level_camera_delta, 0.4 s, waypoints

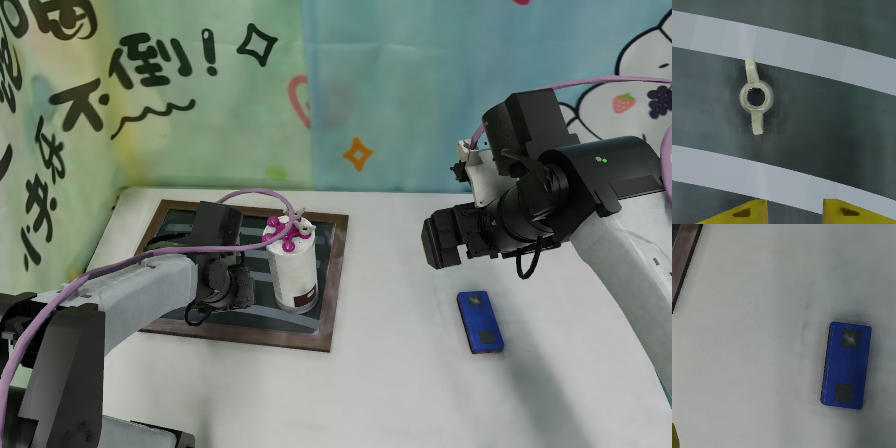R 172 465 370, -10 89 45, 97 0 23, 90. L -183 675 424, -2 91 42, 99 -4 12, 21. Camera 726, -1 76 65, 100 1 0

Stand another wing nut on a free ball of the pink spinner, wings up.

R500500500500500500499 L488494510506491505499
